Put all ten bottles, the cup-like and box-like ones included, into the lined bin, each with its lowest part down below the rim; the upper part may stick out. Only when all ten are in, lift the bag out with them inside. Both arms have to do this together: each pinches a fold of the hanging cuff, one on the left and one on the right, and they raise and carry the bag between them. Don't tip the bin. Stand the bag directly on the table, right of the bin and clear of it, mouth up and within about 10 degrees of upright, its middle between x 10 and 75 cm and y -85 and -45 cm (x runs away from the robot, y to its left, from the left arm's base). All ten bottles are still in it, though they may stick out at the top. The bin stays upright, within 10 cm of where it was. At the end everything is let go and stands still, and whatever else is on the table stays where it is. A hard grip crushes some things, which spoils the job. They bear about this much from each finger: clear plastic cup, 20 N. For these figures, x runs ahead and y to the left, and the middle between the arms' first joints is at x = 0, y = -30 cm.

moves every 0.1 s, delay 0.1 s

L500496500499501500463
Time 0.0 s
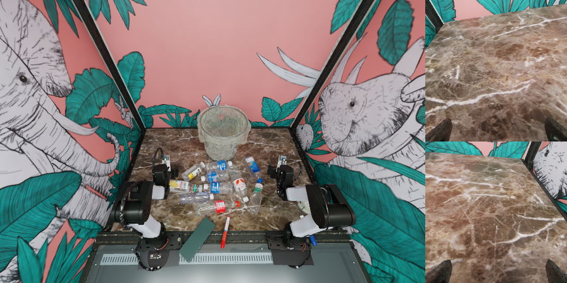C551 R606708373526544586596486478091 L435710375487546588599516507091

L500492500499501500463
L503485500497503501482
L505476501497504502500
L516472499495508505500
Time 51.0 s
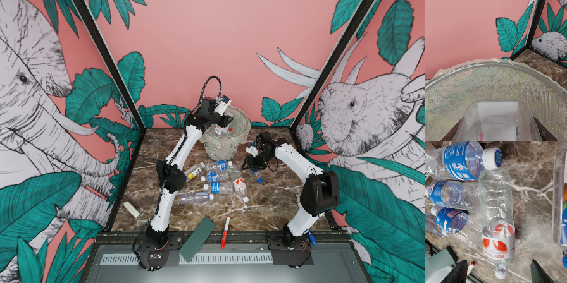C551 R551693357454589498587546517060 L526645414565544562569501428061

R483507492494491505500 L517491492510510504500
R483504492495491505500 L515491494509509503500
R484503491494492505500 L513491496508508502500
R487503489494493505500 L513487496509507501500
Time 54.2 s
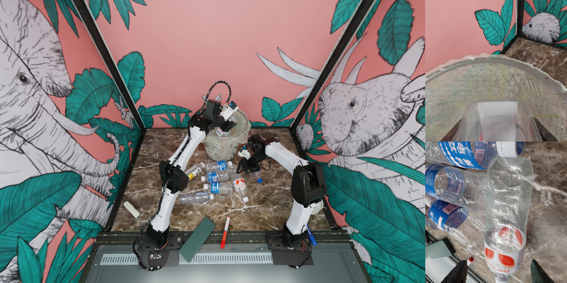C551 R545699355453587485584549525060 L531649410567548556558514420061

L503487502505501497500
L503488502504501497500
L503489501504501497500
L503489501504501497500
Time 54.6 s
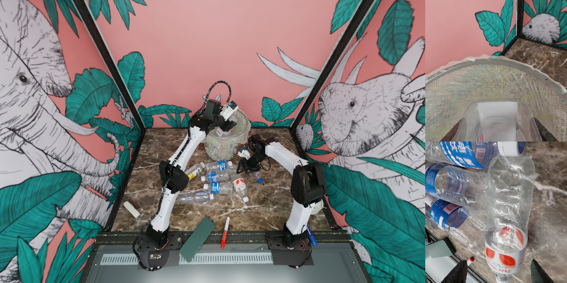C551 R545699355453587484583550525060 L531648410567548557558514420061

R498503499500500500522 L503489501504501497500
R497506499500500500522 L503489501504501497500
R497507499500500500511 L503488501504501497500
R496510499 L502488500503501498500
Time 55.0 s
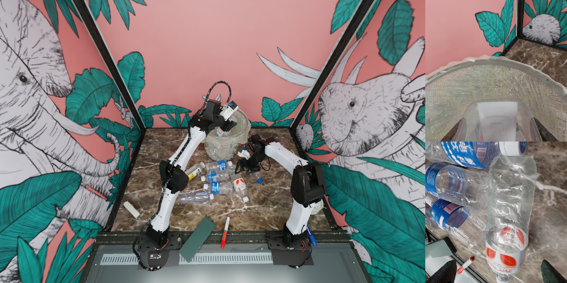C551 R545699355453587484583550525082 L531649411568547557558514420061

R496512499 L502488499503501498500
R497512498 L502488499503501498500
R497513497 L502493499
R497513498 L502496499501501499500
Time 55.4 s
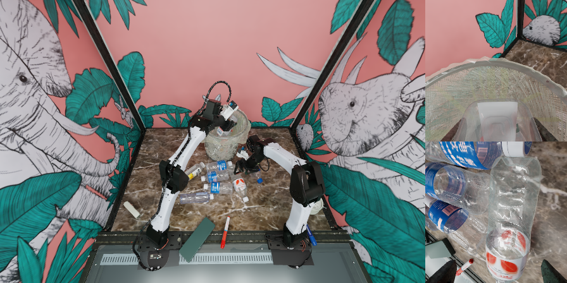C551 R543701355453587484583550526082 L532648411568546557558515420061

R497512498 L502498499
R497512498 L502499499500501500500
R497513498 L502502499
R498512497 L502503499
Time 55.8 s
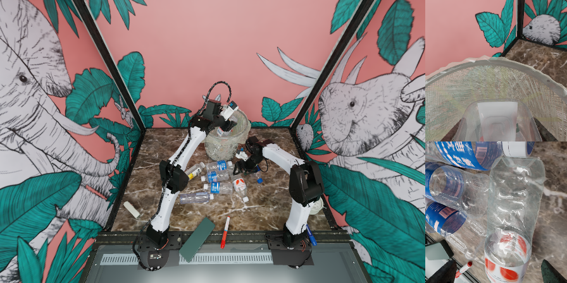C551 R542703355453587484582550527082 L532649411568547557558514420061

R498513498 L502506499499502501500
R498513498 L502506499
R499512498 L503503499
R499513497 L502506500499501501500
